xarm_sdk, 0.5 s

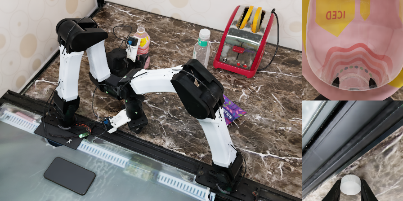R 75 58 15, 0 -2 -100, 70 72 -1, 29. L 381 173 79, 98 -14 -17, -14 -99 -1, 49. Camera -448 -230 929, 57 25 -79, 39 -92 0
right.set_servo_cartesian([75.2, 57.9, 15.0, -179.2, 0.6, 135.8])
right.set_gripper_position(266)
left.set_servo_cartesian([381.3, 173.1, 78.7, -176.3, -80.5, -11.7])
left.set_gripper_position(444)

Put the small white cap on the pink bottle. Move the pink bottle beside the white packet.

right.set_servo_cartesian([105.2, 43.3, 93.1, -185.4, -1.8, 142.8])
right.set_gripper_position(232)
left.set_servo_cartesian([350.1, 142.9, 97.0, -139.2, -78.1, -54.9])
left.set_gripper_position(71)
